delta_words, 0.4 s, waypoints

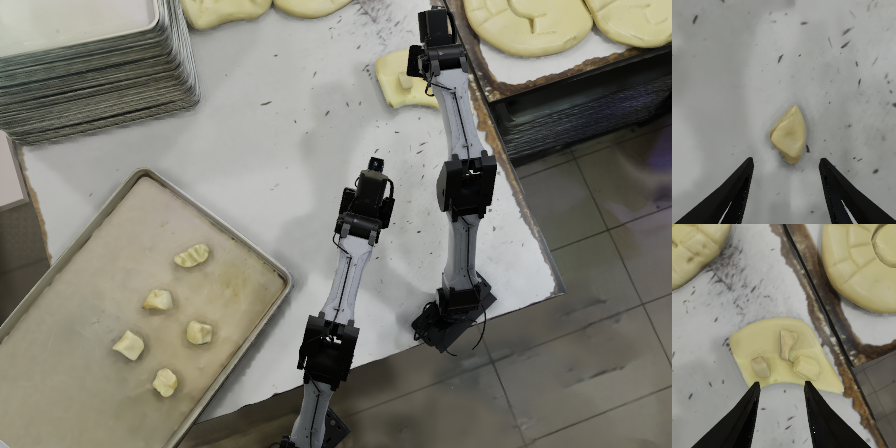R 211 1315 657, 5 90 44, 99 0 -11, 48. L 76 1399 356, 11 88 46, 97 0 -24, 68. Camera 1459, 0 98 21, 100 0 0

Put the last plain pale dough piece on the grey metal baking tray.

R open 1 L right 6 down 31 away 17 tipaway 0 open 1
